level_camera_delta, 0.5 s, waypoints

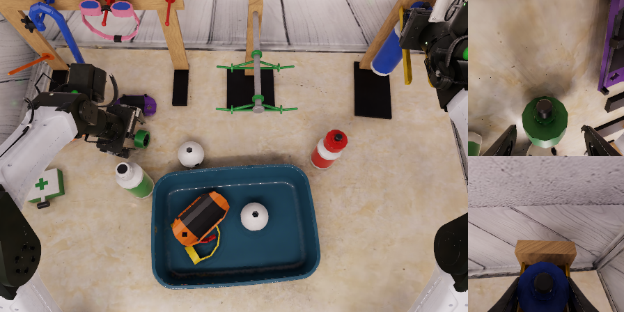R 382 509 489, 8 40 91, 100 2 -9, 46. L -238 707 306, 30 93 20, 25 -28 93, 71. Camera 754, 0 94 34, 100 0 0

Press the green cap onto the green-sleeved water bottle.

R500508498497501501485 L502519498497499500500
